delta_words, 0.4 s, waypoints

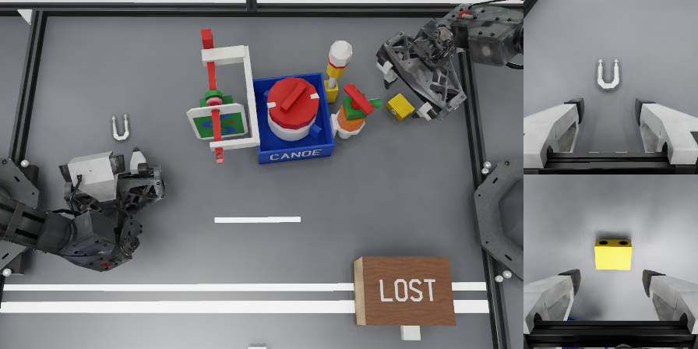R 243 772 369, -7 100 -3, 62 2 -79, 63. L -254 780 268, -17 49 85, 98 2 19, 50. Camera 821, -1 96 29, 100 1 0

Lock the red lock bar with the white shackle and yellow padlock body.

R left 2 down 37 near 3 tipright 1 open 1 L tipaway 0 open 1
